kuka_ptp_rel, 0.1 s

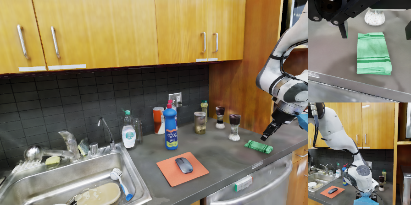R joints -15 3 -8 -153 80 165 -115, 400 -189 73, 41 10 -91, 24 -97 0, 87. Camera -21 575 441, 90 -38 -21, -40 -91 -8

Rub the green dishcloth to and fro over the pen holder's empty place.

PTP_REL {A1 -0.05, A2 0.36, A3 0.13, A4 0.24, A5 0.41, A6 0.02, A7 -0.36}
